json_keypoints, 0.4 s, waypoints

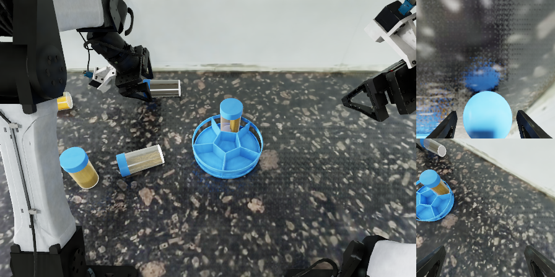R 285 -264 197, 54 39 -75, 58 -82 -1, 94. L 459 166 33, 15 -33 -93, 99 6 14, 71. Camera -78 -1 547, 59 2 -81, 2 -100 -1
{"right": {"points": [220.0, -310.7, 286.7, 251.7, -217.6, 197.3, 317.5, -310.8, 196.3]}, "left": {"points": [440.8, 205.9, 144.3, 504.5, 168.8, 39.1, 414.1, 163.1, 26.1]}}

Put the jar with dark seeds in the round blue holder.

{"right": {"points": [220.2, -310.7, 286.9, 251.7, -217.4, 197.6, 317.7, -310.8, 196.5]}, "left": {"points": [439.1, 206.0, 137.9, 500.6, 168.9, 32.1, 413.4, 163.2, 20.2]}}
